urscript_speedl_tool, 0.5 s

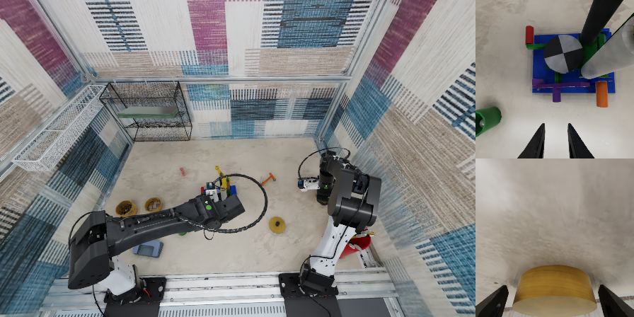R 401 778 396, 25 97 -6, 28 -1 96, 90. L -101 683 279, -12 85 51, 99 5 15, 23. Camera 794, -1 78 62, 100 1 0

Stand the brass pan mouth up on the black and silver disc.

speedl(in_tool([0.000, -0.002, 0.000, 0.00, 0.00, 0.00]), a=5) # right
rq_move(119) # right
speedl(in_tool([0.000, 0.000, 0.000, 0.00, 0.00, 0.00]), a=5) # left
rq_move(189) # left
